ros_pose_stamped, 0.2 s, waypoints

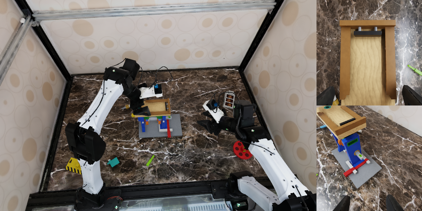R 273 -180 201, 56 64 -52, 75 -66 0, 47. L 346 62 222, 0 -50 -87, -100 0 0, 91. Camera -113 46 927, 54 -4 -84, -7 -100 0
right_pose: {position: {x: 0.2730, y: -0.1800, z: 0.2009}, orientation: {x: -0.795, y: -0.361, z: -0.445, w: 0.200}}
right_gripper: {position: 0.0467}
left_pose: {position: {x: 0.3461, y: 0.0618, z: 0.2223}, orientation: {x: 0.681, y: -0.685, z: 0.185, w: 0.182}}
left_gripper: {position: 0.0908}

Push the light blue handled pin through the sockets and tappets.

right_pose: {position: {x: 0.2731, y: -0.1800, z: 0.2010}, orientation: {x: -0.795, y: -0.361, z: -0.444, w: 0.201}}
right_gripper: {position: 0.0473}
left_pose: {position: {x: 0.3460, y: 0.0699, z: 0.2296}, orientation: {x: 0.698, y: -0.667, z: 0.187, w: 0.180}}
left_gripper: {position: 0.0905}
